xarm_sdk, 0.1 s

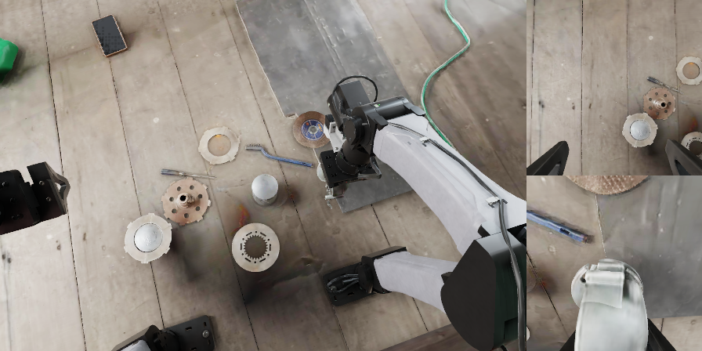R 221 -229 63, -3 1 -100, -9 -100 -1, 47. L 280 272 290, 45 1 -89, 1 -100 0, 92. Camera 88 -11 688, 29 -9 -95, -30 -95 0
right.set_servo_cartesian([220.6, -229.2, 63.5, -179.6, 1.9, -5.0])
right.set_gripper_position(437)
left.set_servo_cartesian([279.7, 271.8, 289.9, -179.8, -27.0, 0.2])
left.set_gripper_position(850)

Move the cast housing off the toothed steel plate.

right.set_servo_cartesian([254.3, -255.9, 71.9, -180.3, -1.3, -1.1])
right.set_gripper_position(391)
left.set_servo_cartesian([279.6, 271.8, 290.0, -179.8, -27.0, 0.2])
